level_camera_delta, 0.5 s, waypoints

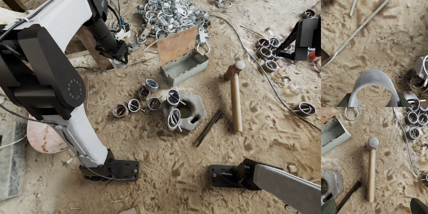R 309 235 228, 2 87 49, 100 -1 -2, 92. L -188 426 396, 12 99 11, 90 -6 -44, 53. Camera 542, -4 92 39, 100 4 0

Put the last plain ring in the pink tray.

R500500500500500500501 L368474341494473505459
